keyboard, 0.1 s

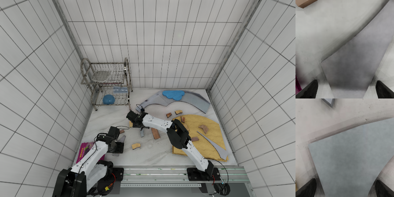R -46 878 457, 4 91 41, 100 0 -8, 81. L -225 878 260, 0 99 12, 100 0 -1, 89. Camera 892, 0 77 64, 100 0 0

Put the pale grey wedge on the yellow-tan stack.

R> a1 r1 w1 x4 L> x4
